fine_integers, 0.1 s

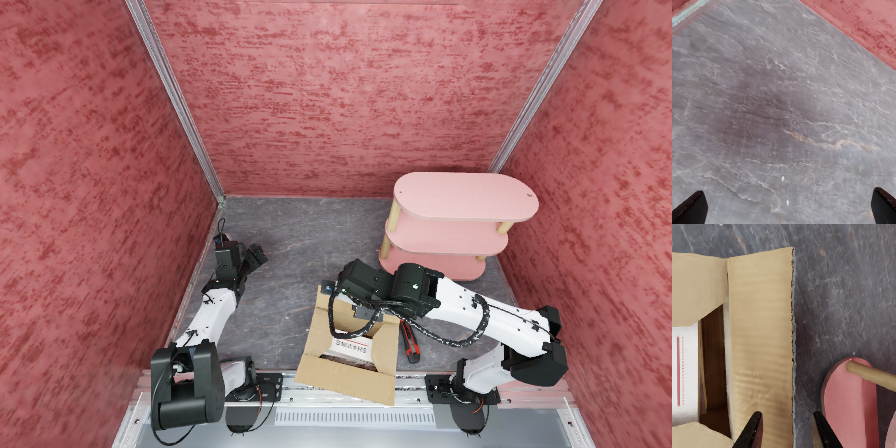R 168 -4 253, 45 23 -86, 89 -16 42, 30. L 351 347 129, 79 7 -61, 39 -83 40, 96. Camera -128 61 899, 63 0 -78, 1 -100 1
16828,-417,25326,21741,19413,7608,3048,35113,34671,12904,25319,8205,12677,9600

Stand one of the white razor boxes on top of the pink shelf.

10705,213,24407,24148,20591,4631,3002,35115,34675,12912,25318,8208,12680,9600
